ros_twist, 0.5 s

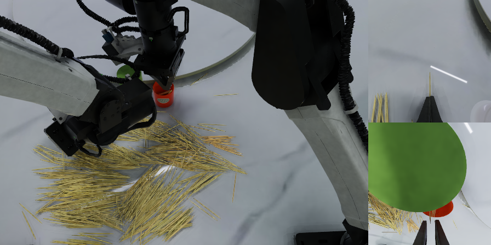R 321 -3 73, -9 -9 -99, 94 -34 -5, 11. L 265 206 16, 46 59 -66, 77 -64 -3, 0. Camera -62 -12 531, 53 -4 -85, -5 -100 2

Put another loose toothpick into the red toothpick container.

right_twist: {linear: {x: 0.000, y: -0.070, z: 0.052}, angular: {x: 0.43, y: -0.07, z: 0.19}}
right_gripper: {position: 0.011}
left_twist: {linear: {x: -0.003, y: -0.068, z: 0.091}, angular: {x: -0.21, y: 0.30, z: -0.19}}
left_gripper: {position: 0.000}
